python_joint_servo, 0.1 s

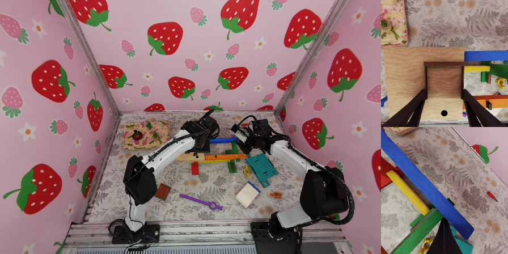R joints 10 89 63 -29 -15 -37, 384 -192 143, 50 36 -79, 73 -66 17, 0. L joints -45 112 107 -70 -14 -44, 332 31 183, 35 -2 -94, 1 -100 2, 68. Camera -107 71 893, 63 -1 -78, -2 -100 0
right.servo_j([0.181, 1.559, 1.099, -0.500, -0.267, -0.639])
right.gripper.move(0.000)
left.servo_j([-0.787, 1.951, 1.869, -1.221, -0.239, -0.762])
left.gripper.move(0.068)

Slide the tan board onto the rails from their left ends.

right.servo_j([0.182, 1.555, 1.095, -0.501, -0.264, -0.636])
left.servo_j([-0.784, 1.940, 1.867, -1.257, -0.235, -0.766])
left.gripper.move(0.027)
